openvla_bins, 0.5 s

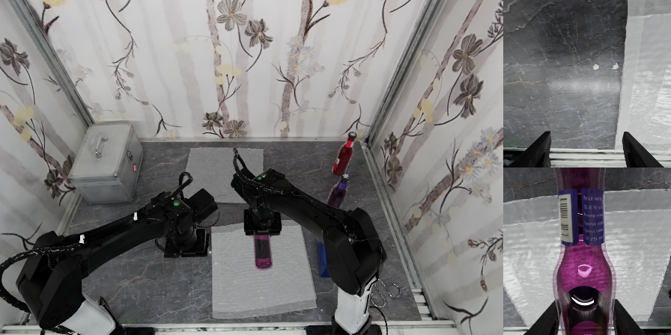R 30 197 849, 0 64 77, 100 -2 1, 49. L -174 248 819, 0 64 77, 100 -3 3, 69. Camera 891, 1 -63 -78

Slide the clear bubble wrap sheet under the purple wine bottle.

174 116 126 132 129 130 82 175 130 134 130 126 126 204
